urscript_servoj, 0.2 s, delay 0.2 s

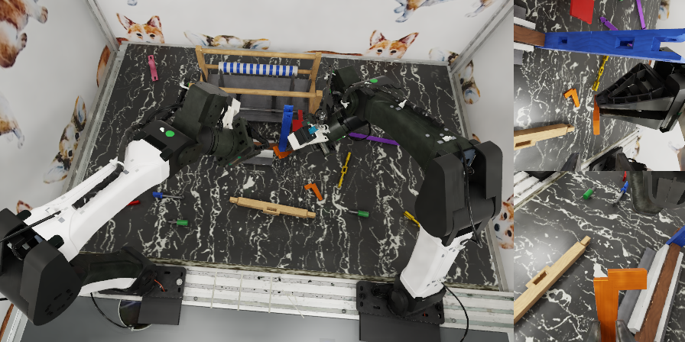R joints 27 115 93 -64 -54 -102, 307 -24 151, -29 76 -58, 84 49 23, 11. L joints -31 78 60 -27 29 -59, 286 48 202, 29 -71 -64, 16 -62 77, 26. Camera -33 35 801, 40 3 -92, 8 -100 1
servoj([0.4687, 2.0083, 1.6153, -1.1102, -0.9455, -1.7805]) # right
rq_move(223) # right
servoj([-0.5457, 1.3656, 1.0457, -0.4688, 0.5098, -1.0297]) # left
rq_move(182) # left

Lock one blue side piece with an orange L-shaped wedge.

rq_move(255) # right
servoj([-0.5727, 1.4014, 1.0373, -0.4235, 0.4599, -1.0456]) # left
rq_move(181) # left
